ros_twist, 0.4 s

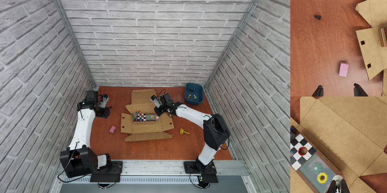R 380 -25 127, 45 43 -78, 71 -71 2, 8. L 294 328 203, 41 -7 -91, -18 -98 -1, 38. Camera -124 64 901, 63 -1 -78, 0 -100 1

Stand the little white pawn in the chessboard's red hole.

right_twist: {linear: {x: -0.012, y: 0.107, z: -0.003}, angular: {x: 0.01, y: -0.01, z: 0.30}}
right_gripper: {position: 0.005}
left_twist: {linear: {x: 0.000, y: 0.000, z: 0.000}, angular: {x: 0.00, y: 0.00, z: 0.00}}
left_gripper: {position: 0.038}
